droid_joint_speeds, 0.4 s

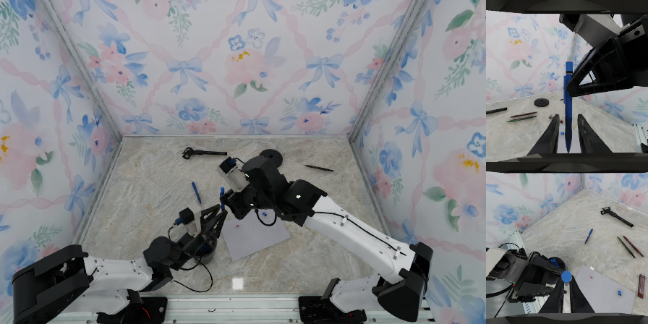R joints 51 78 79 -40 -10 8, 228 22 289, 34 70 -63, 79 -58 -22, 9. L joints -58 73 11 75 -14 -7, 214 35 244, 70 -68 23, -72 -67 19, 28. Camera -126 -18 888, 63 -1 -78, -1 -100 1

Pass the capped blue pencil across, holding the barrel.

[0.00, 0.00, 0.00, 0.00, 0.00, 0.00, 1.00, 0.03, -0.58, 0.00, -0.69, 0.07, -0.03, 0.70]
